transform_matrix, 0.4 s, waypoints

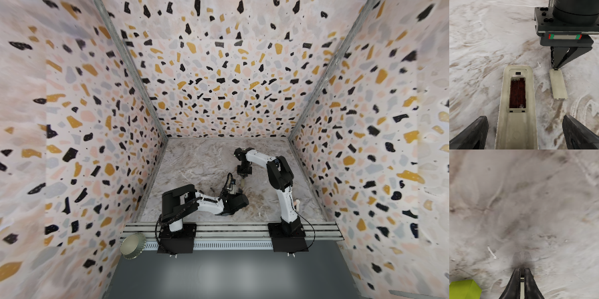R 337 -93 23, -10 1 -99, -15 -99 1, 5. L 224 -8 77, 85 -14 -51, -15 -99 3, 75. Camera -139 49 877, 66 -1 -75, -1 -100 0
right matrix: 0.983 -0.154 -0.103 0.337 -0.154 -0.988 0.005 -0.093 -0.102 0.011 -0.995 0.023; gripper: 0.005
left matrix: 0.506 -0.149 0.850 0.224 -0.050 -0.988 -0.143 -0.008 0.861 0.030 -0.508 0.077; gripper: 0.075

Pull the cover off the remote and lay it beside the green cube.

right matrix: 0.983 -0.137 -0.122 0.332 -0.137 -0.991 0.004 -0.095 -0.121 0.013 -0.993 0.019; gripper: 0.002
left matrix: 0.568 -0.137 0.812 0.225 -0.088 -0.991 -0.105 0.039 0.818 -0.012 -0.575 0.106; gripper: 0.076
